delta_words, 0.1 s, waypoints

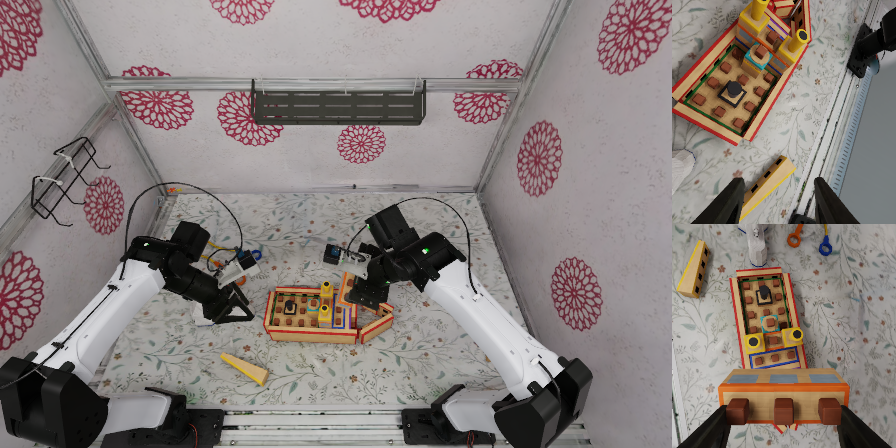R 29 643 366, -50 83 25, 23 -15 96, 77. L -209 693 328, 65 76 -6, 41 -42 -81, 50. Camera 890, -1 77 63, 100 1 0

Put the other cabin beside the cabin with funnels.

R right 25 down 10 near 30 tipnear 5 ccw 6 tipright 10 close 40 L left 20 down 30 near 40 tipaway 5 cw 10 tipleft 5 close 1
